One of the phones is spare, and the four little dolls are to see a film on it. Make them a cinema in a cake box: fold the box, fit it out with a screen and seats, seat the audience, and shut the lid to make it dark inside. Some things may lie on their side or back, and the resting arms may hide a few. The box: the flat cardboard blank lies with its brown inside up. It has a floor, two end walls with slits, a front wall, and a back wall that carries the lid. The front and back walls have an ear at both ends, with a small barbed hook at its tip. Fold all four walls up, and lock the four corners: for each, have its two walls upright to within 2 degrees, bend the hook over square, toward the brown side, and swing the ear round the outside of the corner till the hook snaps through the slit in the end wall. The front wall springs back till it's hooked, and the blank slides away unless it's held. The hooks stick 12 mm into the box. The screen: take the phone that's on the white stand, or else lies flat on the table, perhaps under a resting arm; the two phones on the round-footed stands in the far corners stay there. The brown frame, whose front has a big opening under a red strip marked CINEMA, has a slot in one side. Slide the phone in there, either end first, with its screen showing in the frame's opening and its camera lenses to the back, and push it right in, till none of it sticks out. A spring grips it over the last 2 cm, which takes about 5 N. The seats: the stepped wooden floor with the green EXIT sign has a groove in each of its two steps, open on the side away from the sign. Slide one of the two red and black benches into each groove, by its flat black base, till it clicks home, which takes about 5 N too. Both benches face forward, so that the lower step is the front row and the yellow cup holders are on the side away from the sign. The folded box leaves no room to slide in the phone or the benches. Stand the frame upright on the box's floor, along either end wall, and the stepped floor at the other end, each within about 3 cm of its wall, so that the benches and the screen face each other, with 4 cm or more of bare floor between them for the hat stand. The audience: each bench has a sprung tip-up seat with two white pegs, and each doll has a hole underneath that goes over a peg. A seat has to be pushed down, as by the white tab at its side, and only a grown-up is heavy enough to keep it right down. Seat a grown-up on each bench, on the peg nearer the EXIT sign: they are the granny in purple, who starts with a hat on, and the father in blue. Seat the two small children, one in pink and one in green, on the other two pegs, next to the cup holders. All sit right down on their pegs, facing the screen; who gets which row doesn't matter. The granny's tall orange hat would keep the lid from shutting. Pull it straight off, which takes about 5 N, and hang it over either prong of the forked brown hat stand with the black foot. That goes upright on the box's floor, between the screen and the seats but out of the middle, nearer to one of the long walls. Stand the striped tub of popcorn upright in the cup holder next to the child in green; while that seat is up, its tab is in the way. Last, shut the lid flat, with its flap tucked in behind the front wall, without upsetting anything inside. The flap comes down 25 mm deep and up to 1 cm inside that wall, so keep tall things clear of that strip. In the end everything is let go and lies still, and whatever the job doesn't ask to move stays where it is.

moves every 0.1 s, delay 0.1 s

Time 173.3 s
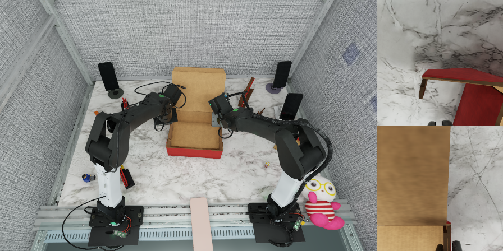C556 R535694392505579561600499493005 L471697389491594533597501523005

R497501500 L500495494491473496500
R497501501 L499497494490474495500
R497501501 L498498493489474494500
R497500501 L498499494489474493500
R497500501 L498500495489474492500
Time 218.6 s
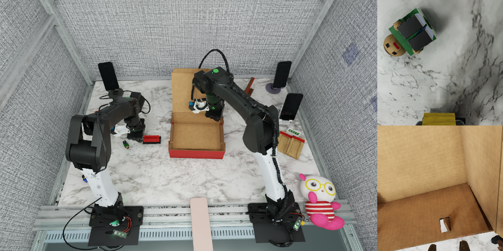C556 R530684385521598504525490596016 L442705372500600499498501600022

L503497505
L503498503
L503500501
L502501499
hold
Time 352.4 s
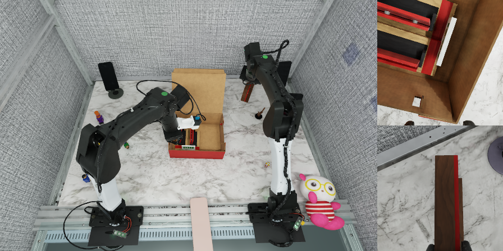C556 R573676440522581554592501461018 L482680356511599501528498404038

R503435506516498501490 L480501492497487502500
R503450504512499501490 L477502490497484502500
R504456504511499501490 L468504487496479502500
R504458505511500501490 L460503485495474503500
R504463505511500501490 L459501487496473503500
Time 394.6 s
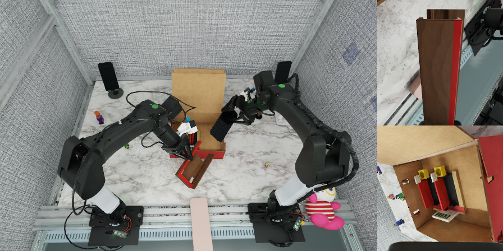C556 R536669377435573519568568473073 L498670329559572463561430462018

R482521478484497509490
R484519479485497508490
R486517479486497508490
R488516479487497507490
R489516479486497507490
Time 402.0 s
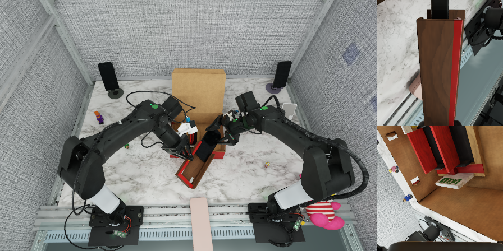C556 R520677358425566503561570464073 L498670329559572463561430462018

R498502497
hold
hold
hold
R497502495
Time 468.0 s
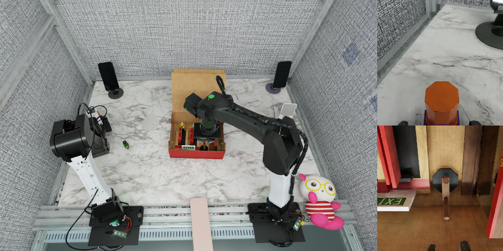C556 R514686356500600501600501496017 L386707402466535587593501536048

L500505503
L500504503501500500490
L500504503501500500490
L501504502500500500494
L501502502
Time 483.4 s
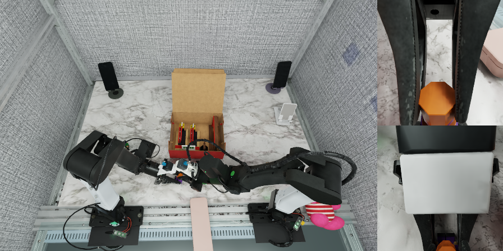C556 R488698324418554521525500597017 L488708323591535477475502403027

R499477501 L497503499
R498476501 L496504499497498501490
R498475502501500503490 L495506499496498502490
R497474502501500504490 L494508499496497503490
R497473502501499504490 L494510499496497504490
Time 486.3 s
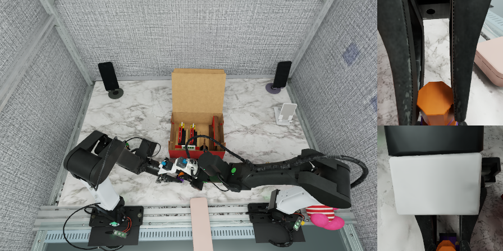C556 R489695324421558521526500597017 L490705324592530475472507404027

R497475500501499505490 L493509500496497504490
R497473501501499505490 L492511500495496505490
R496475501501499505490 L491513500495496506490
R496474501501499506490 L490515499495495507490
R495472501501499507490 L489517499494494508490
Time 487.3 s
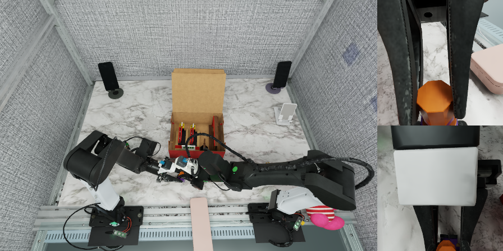C556 R489692324422558521525500597017 L491703323593525472470508405027

R494469502502499508490 L487524500493492512490
R494469502502499509490 L487524500493492512490
R494469502502499509490 L486524500493492512490
R494469502502499509490 L486524500493492512490
R494469502502499509490 L487524500493492512490
R494469502502499509490 L487524500493492512490
R494469502502499509490 L486524500493492512490
R494469502502499509490 L486524500493492512490
R494469502502499509490 L486524500493492512490
R494469502502499509490 L487524500493492512490
R494469502502499509490 L486524500493492512490
R500500500500500500490 L500500500500500500490
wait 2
R500498502 L499502501
R499491502500500502490 L497506501499498503490
R498484502501500503490 L495511501498497506490
R497478502501500504490 L493514501497496507490
R497473502501499505490 L492516501496495509490
R496470502501499506490 L491518501495494510490
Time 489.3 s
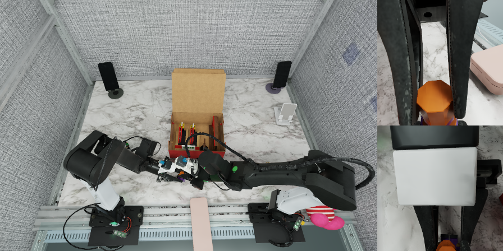C556 R489692324422559521525500597017 L491702323593525472469508405027

R496470502502499506490 L490519500495494510490
R495469501502499507490 L489522500494493511490
R495467502502499508490 L488524499493493512490
R495464502502499509490 L487526499493492513490
R494461502502499509490 L486528499492492514490
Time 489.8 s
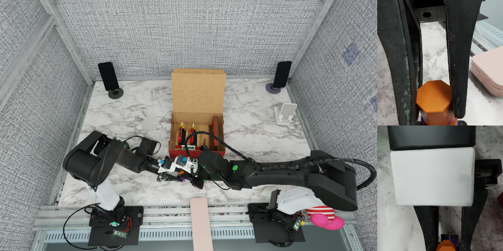C556 R489691324422560521526500597017 L491702323593524472469509405027

R494459502502499510490 L485530500492491515490
R494460502502499510490 L485531500492491515490
R494461502503499510490 L485531499492491515490
R493461502503499510490 L485532500492490516490
R493462502502499510490 L485532500492490516490
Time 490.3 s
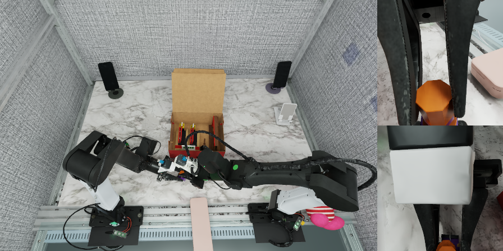C556 R489690324423560521526500597017 L491701324593523472469511406027

R493462502502499510490 L485532499491490516490
R493462502503499511490 L485533499491490516490
R493462502503499511490 L485533499491490516490
R493462502503499511490 L485533499491491516490
R493462502503499511490 L485533499491491516490
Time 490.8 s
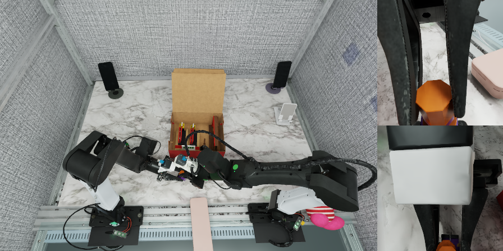C556 R489690325423560521526500597017 L491701324593523472469510406027

R493462502503499511490 L485533499491491516490
R493462502503499511490 L485533499492491516490
R493462502503499511490 L485532499492491516490
R493462502503499511490 L485532499492491516490
R493462502503499511490 L485532499492491516490
R500500500500500500490 L500500500500500500490
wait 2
L499502500
R499504501500500502490 L496508500498498504490
R497510501501500504490 L494513500497496507490
R497509500501499504490 L494512500496496507490
R496509500501499504490 L493513499496496507490
R496508500501499505490 L492511498495496505490
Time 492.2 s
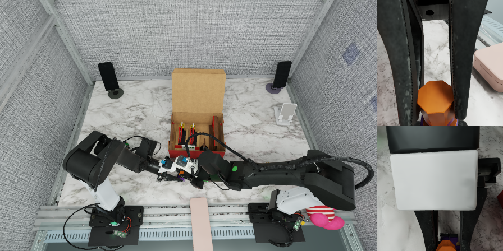C556 R489693325422559522526499596017 L491703324592528474471508405027

R496509500501499505490 L492511498495496505490
R497506500500499504490 L493508498496497503490
R497506499500499503490 L493508497496497503490
R497507498500498503490 L493509497495497503490
R497509498500498504490 L492510497495497504490
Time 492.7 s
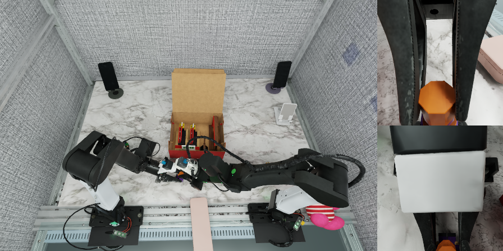C556 R488695325420555522526499596017 L489706324592532477474505404027

R498509499500498504490 L493511496494497504490
R498506498500498503490 L494508496495498503490
R499504497 L495505496496498502490
R499502497 L496503496496499501490
R500502497 L496503496496499501490
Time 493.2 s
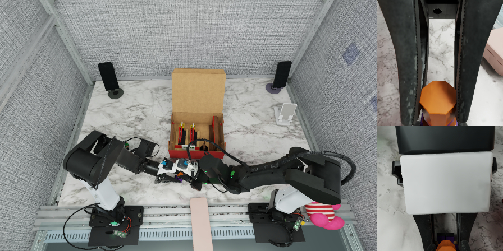C556 R488698325418553523526499597017 L488708324591536478476502403027

R500502497 L496503496496499501490
R500502498 L496503496496499500490
R500502497 L497503496497499500490
R500502497 L497503496497499500490
R501502498 L498502498
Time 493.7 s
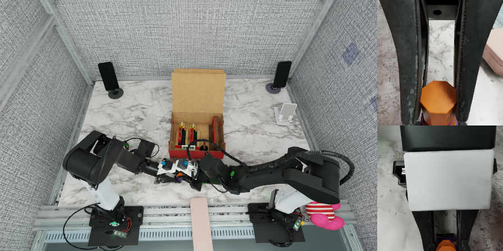C556 R487698325417552522525499597017 L488708324591535478476501403027

R501502499 L498502499
L498502499
R501501500 L498502499
R501501500 L499502499
R501501500 L499502499
R502502500 L498502499
R502502500 L498502499
R501501500 L498502499
R501501500 L498502499
R501501500 L499502499
R501502500 L498502499498499501516
R501502500 L498502499499499501516
R501501500 L499502499499500501514
L503499496
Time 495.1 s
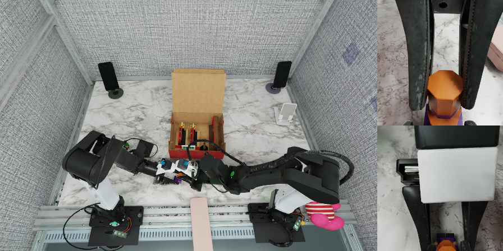C556 R487698325417552521524499597017 L486709325591537480479499402041

L504498496500503498500
L504497497500502498500
R504498501500499500490 L507494499500501496500
R507496502500498502490 L509491501501500495500
R510493503500497503490 L510489502501498493500
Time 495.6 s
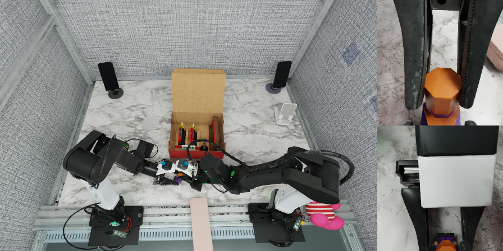C556 R488698325417552520524500597017 L487710324591537480479498402041

R510491504501497504490 L510488503500497493500
R508489505502497504490 L511486505500497492500
R507487505502496505490 L512484507501497492500
R506484505503496506490 L512484508502496491500
R505482506503496507490 L512483507502496491500
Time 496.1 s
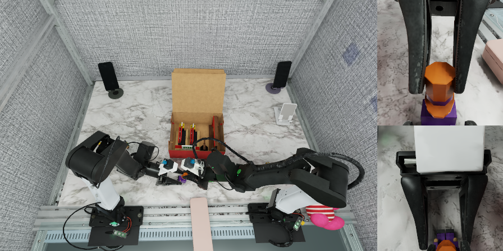C556 R494698325415551515519503598017 L490707324593531483484496401041

R503480505504496508490 L512483508502496491500
R502477505504495509490 L512481510504496491500
R502475505505495510490 L512481510505495491500
R501473506505494511490 L511482510505495492500
R500471505505494512490 L511482511505494492500
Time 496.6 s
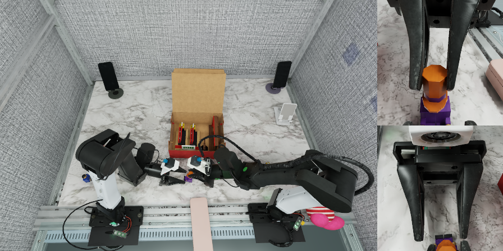C556 R499697327414550511515504599017 L494705324596524486487493401041

R499470505506494512490 L511481512506494492500
R499469504506493512490 L511481511506493492500
R499469504506493512490 L511480511506493492500
R496472504506494511490 L508483510506494493500
R494476502506496509490 L505485510507496494500
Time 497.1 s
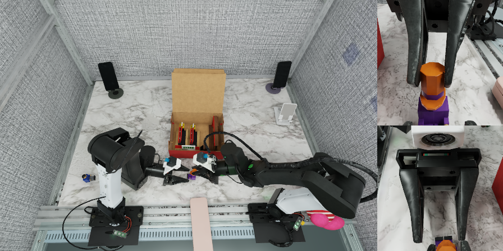C556 R502694328411545508511505599017 L497702325598519490491493401041

R493479501505497508490 L502488508506497496500
R492479502505498508490 L502489506506497497500
R492479503506498508490 L502491506506498497494
R492479504506499508490 L501491506506498497493
R492479504506499508490 L501491504505498497500
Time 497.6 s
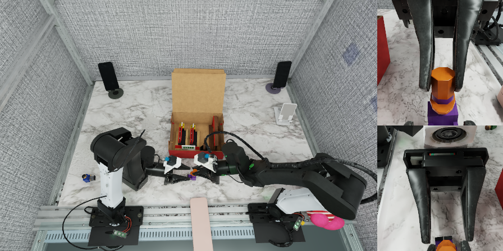C556 R502693327410544505508505600017 L498701327598517493493495400037

R493481504505499507490 L501494503504499498500
R494486504504500505490 L501496502
R496491503502500503490
R496493503 L500500500500500500495
R497493503 L500500500500500500495
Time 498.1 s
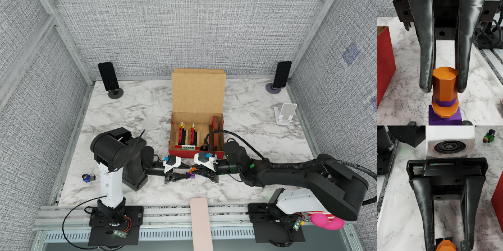C556 R501690328408540506507502600017 L498699328599515494495499400034

R497494502
R497495502
R497495502
R498496502
R498496502 L500502500499500501469
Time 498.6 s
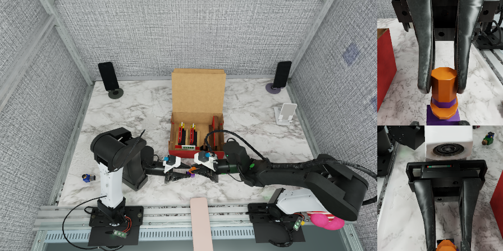C556 R500689328408539506507501600017 L498699328599514495495500400031

R498497501 L500502500498500501469
L500502499498500501488
R503506500
R505511498498501496490
R505512498498501496490
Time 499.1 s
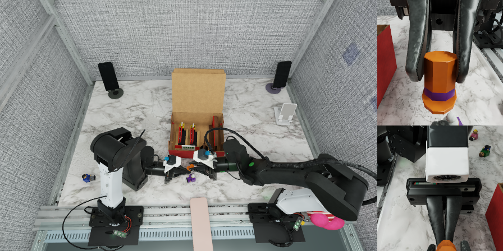C556 R498686329406535507507498600017 L498700328599516495495499400000

R505512498498501496490
R505511498498501496490
R505511498498501496490
R505511498498501496490
R504508498498501497490
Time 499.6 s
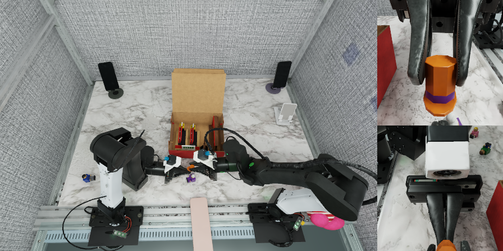C556 R499687329407536507507499600017 L498699328599516495495499400000

R502505499
hold
hold
hold
hold
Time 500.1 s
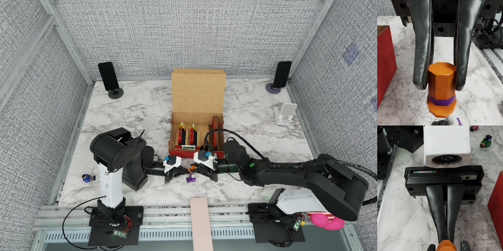C556 R500689329408538507508500600017 L498699328599516495495499400000

R507484501499500499490 L493486500501505506500
R513469502498501498490 L486473501501510512500
R512466507495504495490 L480463500496508514500
R507471510491506491490 L473475495483504518500
R504490507488506488490 L471494487474502519500
R506501508485509484490 L468485483470498518500
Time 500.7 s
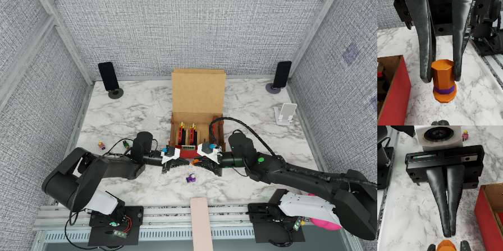C556 R503677331409540511513501599017 L496685332597522493491507401000

R507501511484512483490 L467474483469495515500
R504497511487511487490 L473480483473496511500
R504496513487512487490 L475483482471494510500
R505500514486514486490 L475484482469493509500
R504499512488512488490 L480483487476494507500
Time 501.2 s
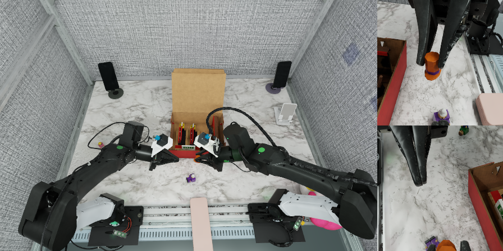C556 R505676335420558514527514595017 L485674329593536494501479402000

R504497514489514488490 L479475490478493506540
R505498515489516487490 L478473489477492506540
R504498514490514489490 L481477491480492505532
R504498516491516489490 L480474490480491505509
R505499516490518488490 L477473490478490506505
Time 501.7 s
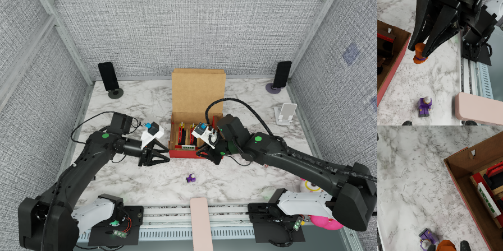C556 R506674340430568520543519588017 L479663329591540496513462408044

R503498513492515490490 L480478493481491506500
R503497515492517490490 L478479495481490506500
R505499516492519489490 L475483495478488508500
R505499520492522488490 L468483502478484509500
R506500522492524487490 L465484504480482510500
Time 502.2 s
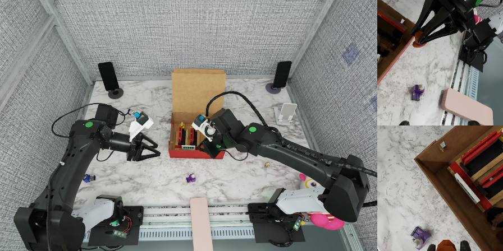C556 R508673346446580527565520574017 L469651331588548505533448421046

R507501521493526487490 L464493505481481510500
R508502522494527487490 L463498508482480510500
R509503521495527488490 L462502511483479509500
R510503521497528488490 L461503515485477509500
R510504521498528488490 L462503512487477509500
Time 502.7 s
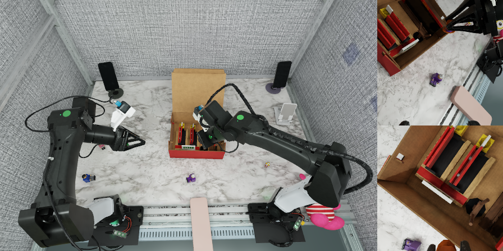C556 R510674354467588534586513549017 L455648338577560521559444442046

R509505520499528489490 L463502510489476509500
R510506520501529489490 L465502505491475508500
R511507520502529489490 L465502501493475508500
R510508520504529489490 L467500497496474509500
R510509520505529490490 L467501494497474509500
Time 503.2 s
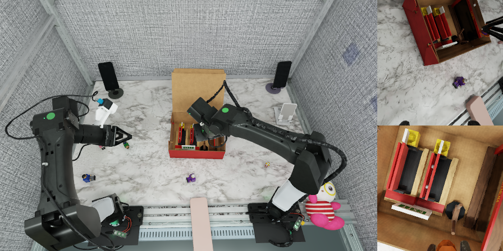C556 R511676361488591540597503523017 L443648340562569536578448465046

R511511519507529490490 L468502491498474508500
R511511518509529490490 L468505489498473507500
R511511518510529491490 L469507487499474506500
R511510519512529491490 L469507486500474506500
R510506514509521493490 L469507485502474505500
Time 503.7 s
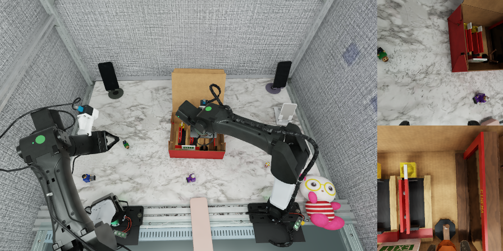C556 R513682367511588546599493490017 L433647336539573556590458492046

R509501509507514494490 L469507485502475504500
R507497504505507496490 L469509486502475502500
R505495503503504496490 L469511487501476500500
R503497502502503496490 L471515488499476497500
R503497501502502496490 L473517489497478495500
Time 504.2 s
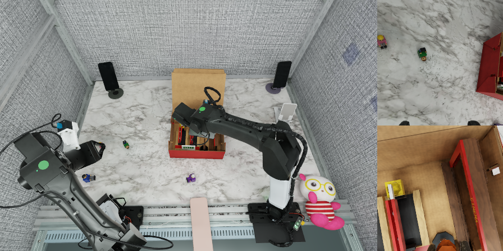C556 R515683370520585549597491476017 L420651329509572569589462527046

R503499501502501496490 L477521492494480493500
R503502500500501497490 L477524494492480491500
R502502500 L478527496489480490500
L477528497487478490500
L476529498485477490500
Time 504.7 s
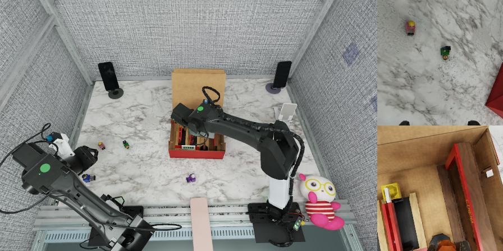C556 R515683370524584550596488475017 L414658327502577564577458549046

L476531498484477490500
L475531497484475491500
L475531497484475492500
L476531496484474493500
L476531496484474494500
